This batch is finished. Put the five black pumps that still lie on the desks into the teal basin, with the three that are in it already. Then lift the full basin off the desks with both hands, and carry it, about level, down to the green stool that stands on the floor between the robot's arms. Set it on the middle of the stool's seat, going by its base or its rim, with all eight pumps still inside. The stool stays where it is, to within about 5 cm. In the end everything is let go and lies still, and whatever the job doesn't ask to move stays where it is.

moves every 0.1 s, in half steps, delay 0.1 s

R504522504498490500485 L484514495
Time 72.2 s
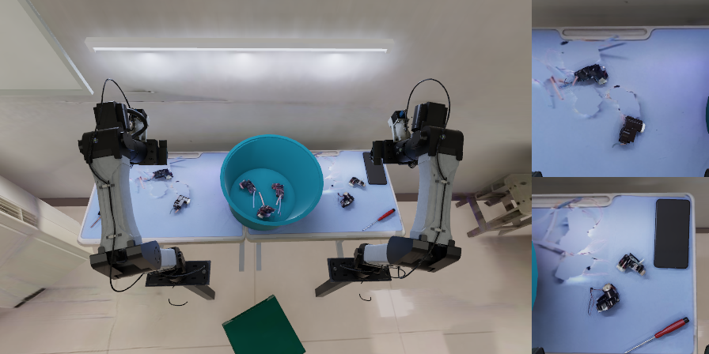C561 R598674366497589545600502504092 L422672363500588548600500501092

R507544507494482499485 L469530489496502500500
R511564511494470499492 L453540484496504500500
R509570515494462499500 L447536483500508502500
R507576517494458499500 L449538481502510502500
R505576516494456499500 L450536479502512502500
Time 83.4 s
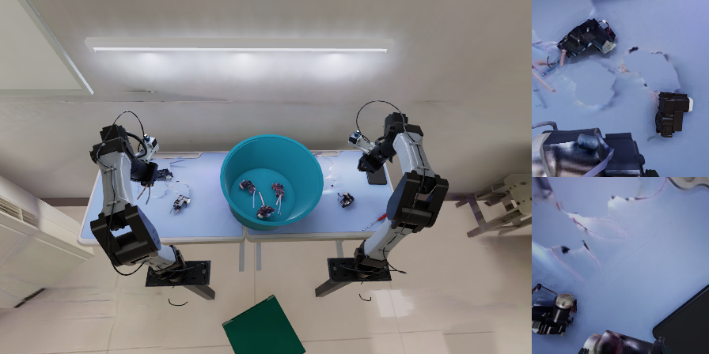C561 R597718384480597516567501574039 L414707364506597525597500476026

L558516501496490500490
L556516501496488500490
L562518502496488502490
L578518505496490502490
L554516501496488500490
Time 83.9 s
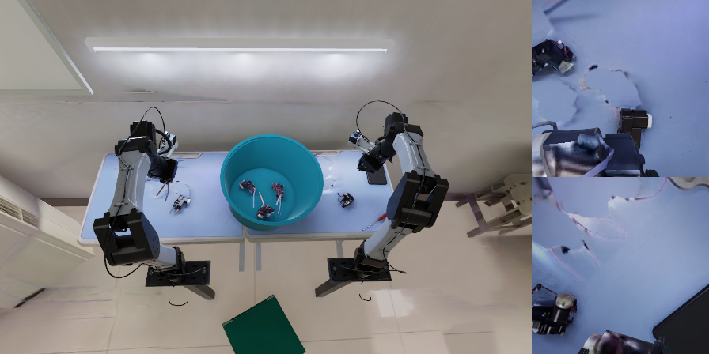C561 R597718384480597516567501574039 L430707367507597525597499475026

L552516501496486502490
L560516505498488502490
L578516509498490502490
L551516509496488502490
L551516513496488502490
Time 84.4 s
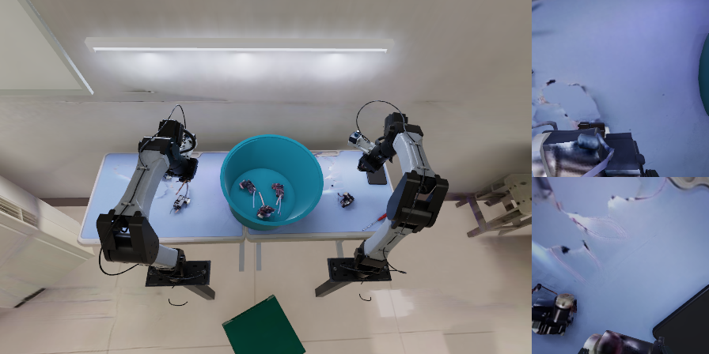C561 R597718384480597516567501574039 L444707367508597524597498475026

L558514521498488504490
L576510525500490502490
L554508523500490502490
L552508523500488504490
L562508526502488504490
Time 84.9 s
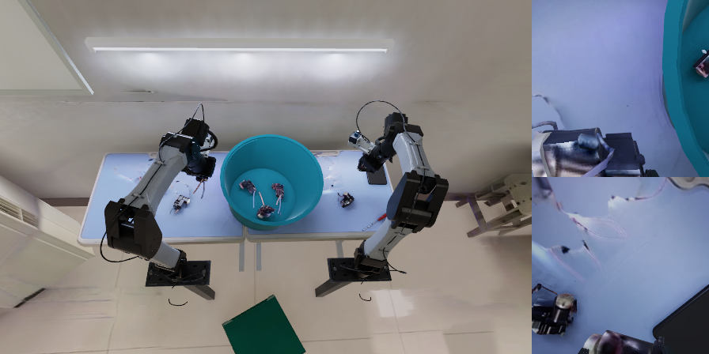C561 R597718384480597516567502574039 L458707370507597523597498477026

L578510525500490504490
L555512519500490504490
L555512519500490504490
L560510520500490504490
L578512523500492504490
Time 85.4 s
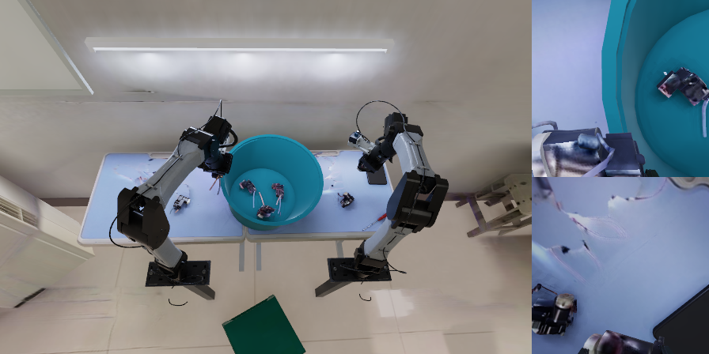C561 R597718384480597516567502574039 L474707373508597524597498476026

L555516515497492506490
L553518515497490506490
L559516517499490506490
L578516523502492504490
L555520515499492506490
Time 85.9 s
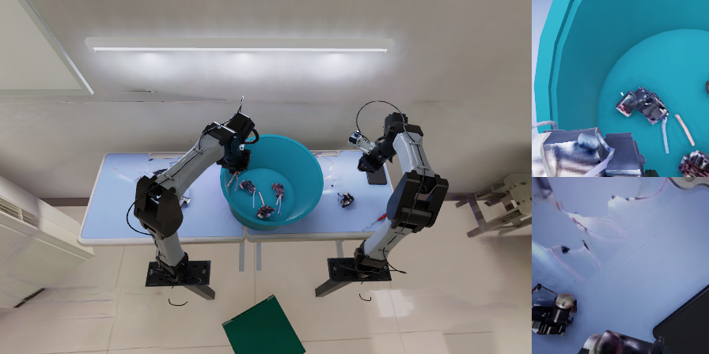C561 R597718384480597516567502574039 L488707376508597524597498477026

L551532517499492506490
L552544521499490506490
L556546521499492506490
L552566521499494506490
L544576524501494506490
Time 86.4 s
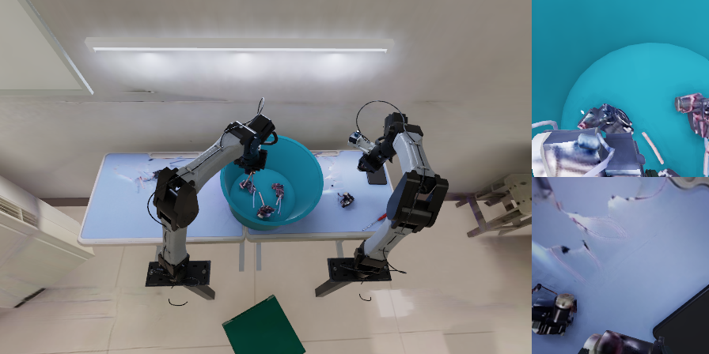C561 R597718384480597516567502574039 L499714379507597523597498478025

L530570521501494506490
L519580516499494506490
L511590515499494506490
L503612510497494510490
L492606497493496513490
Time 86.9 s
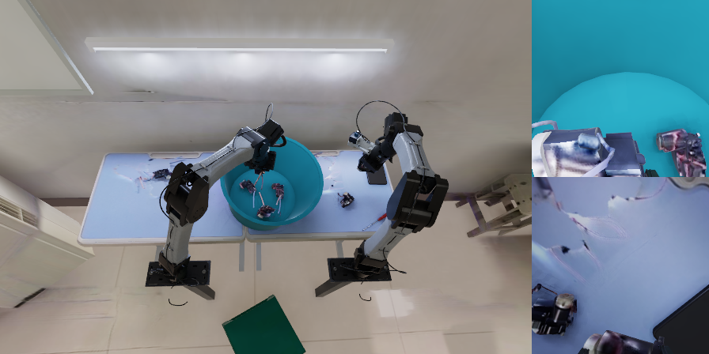C561 R597718384480597516567502574039 L505723384510596527598495479025

L487604493491496513490
L488594495495496512490
L488590495495496510490
L483590488493496511490
L481576486493496511490
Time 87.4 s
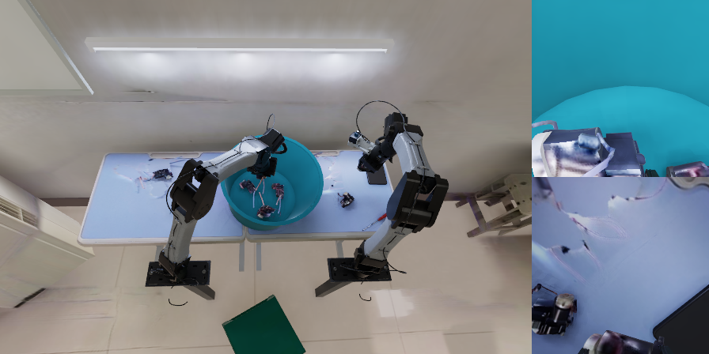C561 R597718384480597516567502574039 L506735385509596526598496479025

L483560488493496511490
L483550488495496512490
L485548491495496510490
R480492500500498498490 L485546491495496510526
R458482500500496498490 L485548489495496510526
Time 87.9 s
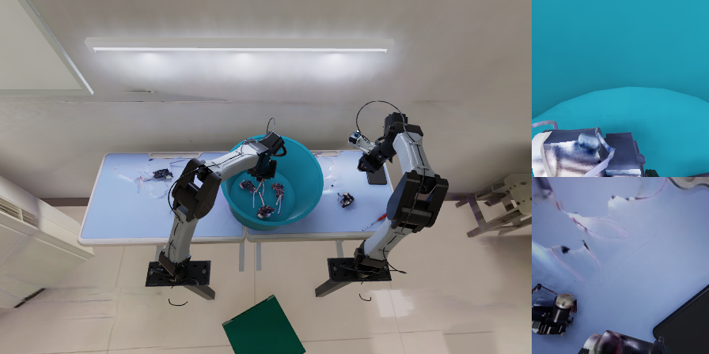C561 R597718384480597516567502574039 L506737385509596526598497479029

R436472500500494498490 L483544488495496510521
R419462503502494500490 L483540488495496512500
R442466503 L481540486495496512500
R444468503504500498490 L481510486495498512500
R440468501504500498490 L481480484495500512500
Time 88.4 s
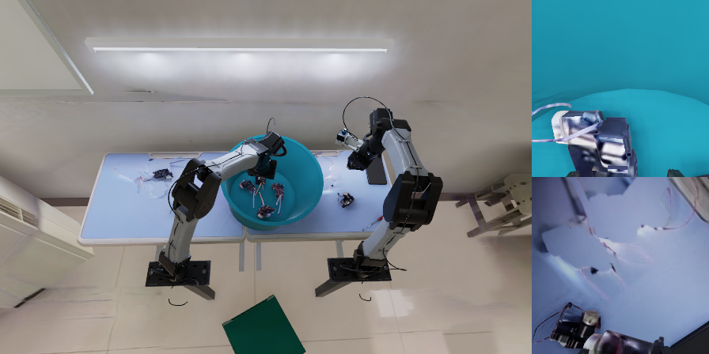C561 R585715384479597513563503578039 L505737384508596525598497479050

R446470499 L487476491497500508500
R450474499506500499490 L496446502504504500524
R454476498504500498490 L492426497506508501524
R444476497 L490406495506512501512
R438478498506498499490 L482394502510516497500
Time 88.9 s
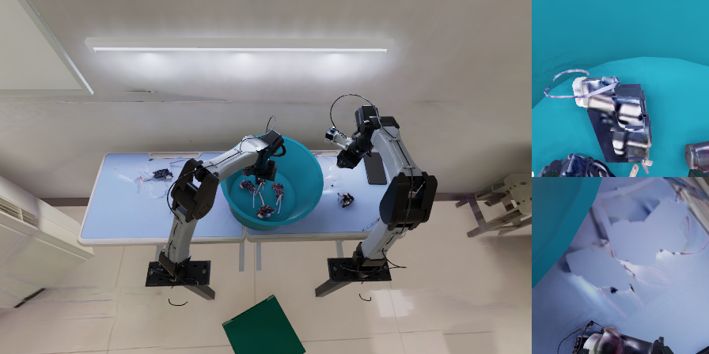C561 R574713384479597512560503580039 L502730380503598519597502476075

R434484498504498498490 L472398501511520495500
R444486497 L468422499506520497500
R436486498504500498490 L447444505504520498500
R426492499502498498490 L429460510504522498500
R426496499 L425472505502522500500
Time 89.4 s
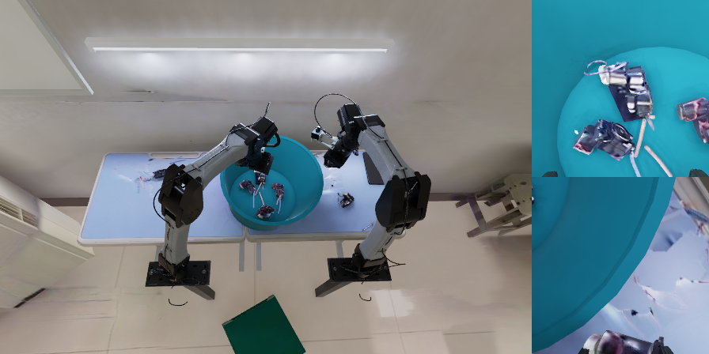C561 R559710383478597512556502583039 L494713382509597524593500464075

R422500501500498498490 L416488496500524502500
R422500501502498498490 L412504492498526504500
R412498500 L406512494496528504500
R432498500502500500490 L426510497498524502500
R431500504502500500490 L430508498500524502500
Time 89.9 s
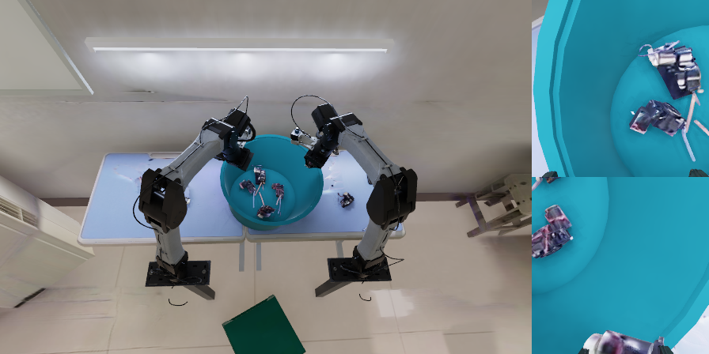C561 R543711383478597510552503585039 L477711382511597522588500453075

R425504505502500498490 L426510495500526500500
R411506502502496498490 L412510496498528500500
R428506497 L428510497500524500500
R438516500502500498490 L432510494500526502500
R437528504502500498490 L429512490498526502500
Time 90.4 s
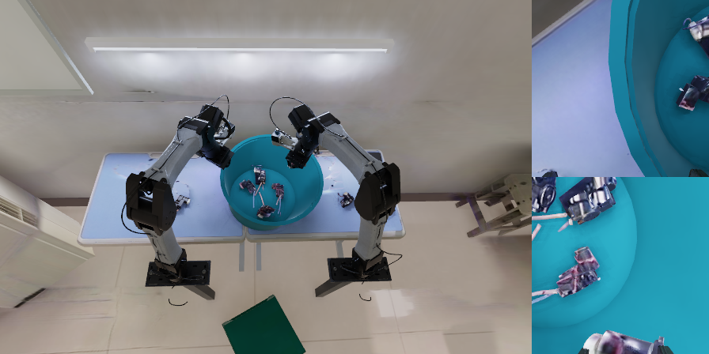C561 R529713383478597509549503587039 L463710384514597521581500442075

R441530505 L432512492498522500500
R447546503502498498490 L427514489496524500500
R453556506 L425516485496526500500
R464552503504500498490 L435514486496524500500
R477572492498498496490 L433518486496526500500
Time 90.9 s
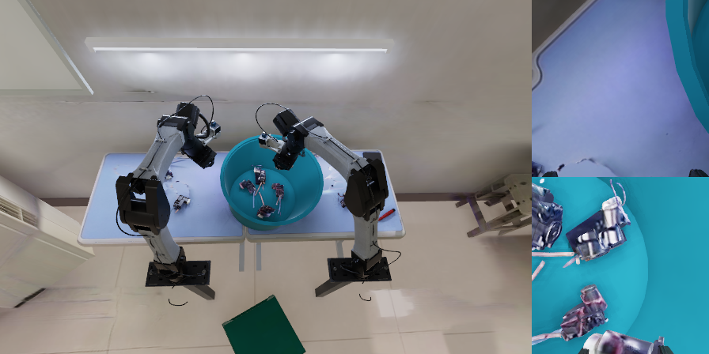C561 R519720386476596512547501588039 L448710385516597520575501434075

R485588491497498494490 L429520488496528500500
R487602493495498493490 L419522491496528500500
R491588487495498493490 L436522492496524500500
R493578485495498493490 L438528498496526498500
R493570485 L436534502496528498500
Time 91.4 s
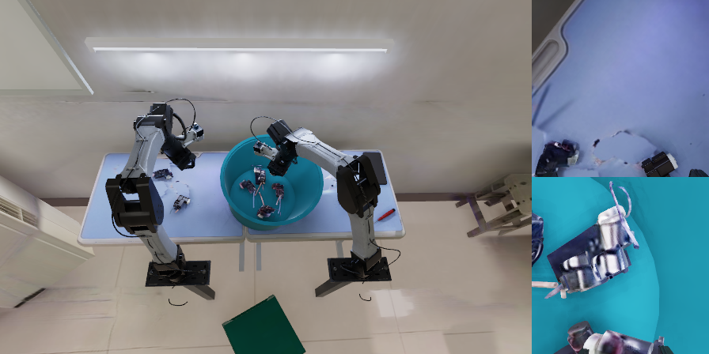C561 R516734387476597511546501589039 L434711384518597517566501425075

R493556485 L445532503496522498500
R500550482497500494490 L444534503496524498500
R499540484 L439536507496526496500
R501536486 L423542507496528496500
R501534484 L437540504496522496500
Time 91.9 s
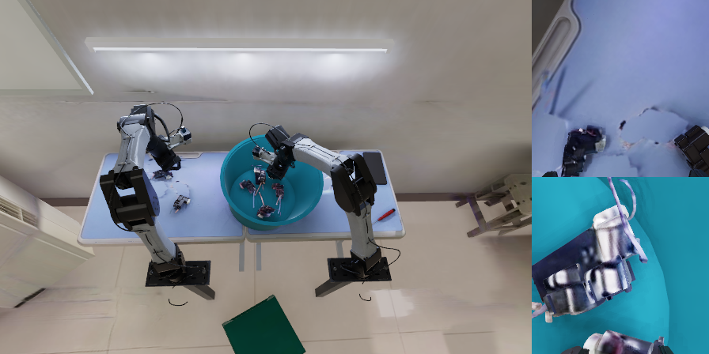C561 R515741387476596511546501589039 L418716386520597514556501417075

R502530482 L444538503496524496500
R502526482 L445534503498524496500
R501524484498500496527 L437538504498524496500
R501522484498500496527 L440540501496522496500
R501522484496500496523 L452538502496520496500
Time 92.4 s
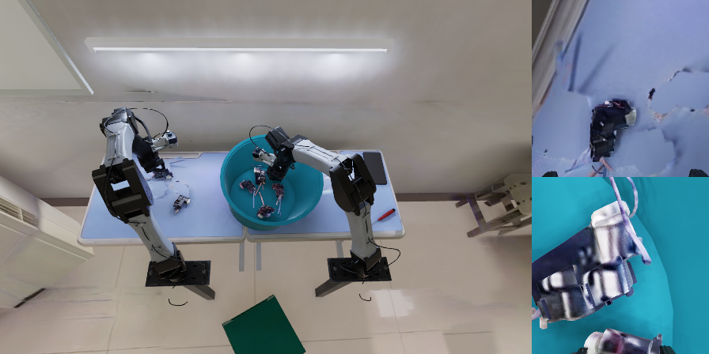C561 R515742387476597511546501589064 L405720387521597511545500411075

R501522484 L472530501498514496500
R501518486 L476528500498512496500
R503512492 L476526500496510496500
R502506496 L474528500497508494500
L476530498495506493500
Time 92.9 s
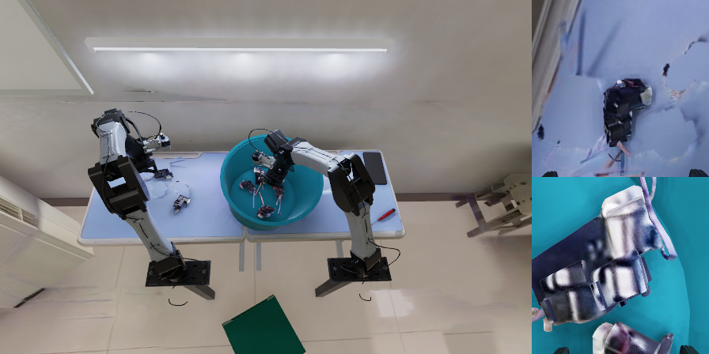C561 R515744385478597510546501589064 L400721387522597511538501408075

L480528498495506493500
L482528498497506494500
L482528498497504494500
L482528496495504493500
L488526497495502493500
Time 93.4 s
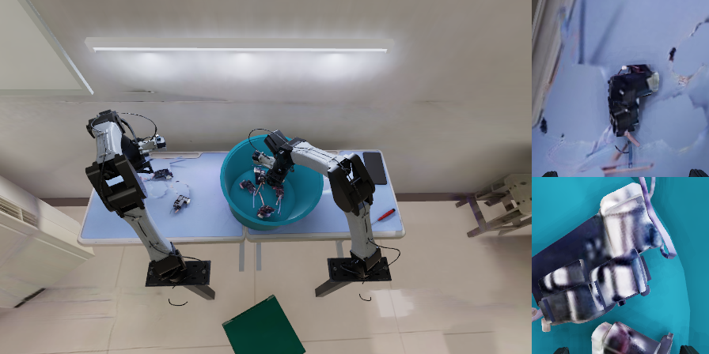C561 R515744385478597510546501589064 L397722387522597510535501406075

L494524497495502493500
L498522498497500494500
L498522498496500496500
L498524496495498493500
L498522496495498493500
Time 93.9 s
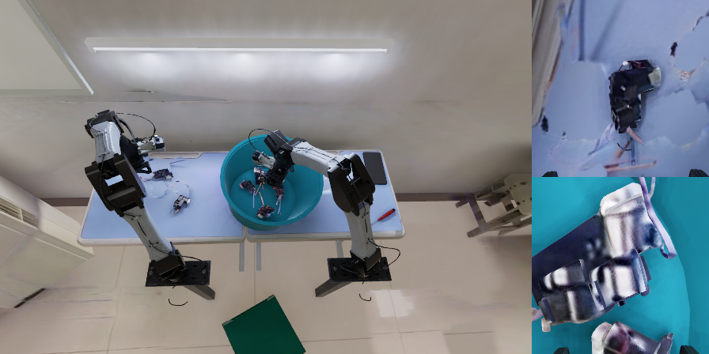C561 R515744385478597510546501589064 L396723388523597509534501406075

L498520496496498496500
L498512498
L500506498
L502506496
L502506496
L502506496
L502506496
L500506496
L500506496
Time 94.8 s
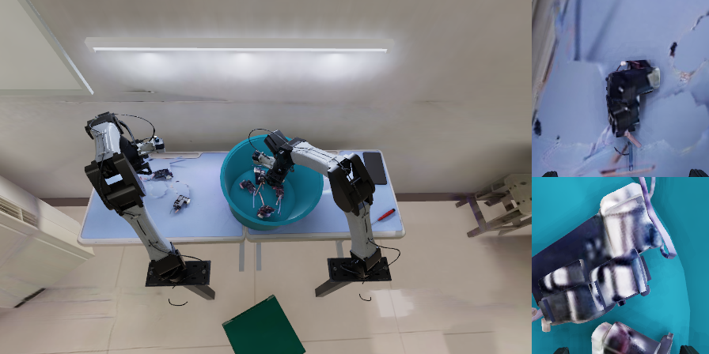C561 R515744385478597510546501589064 L396725387525597508535499406075

L500504498
hold
hold
hold
R500470500 L504518502
R500440500500502500500 L510534505
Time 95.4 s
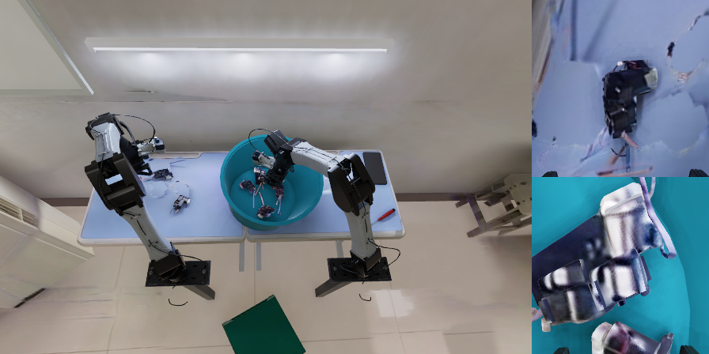C561 R516744385479597509546501589064 L396726387524597508535499406075

R498438504 L510530501
R493412513509510507500 L514530501
R497392510511516507500 L516532505
R501368508513522507500 L520538506
R494378518515520509500 L518528502
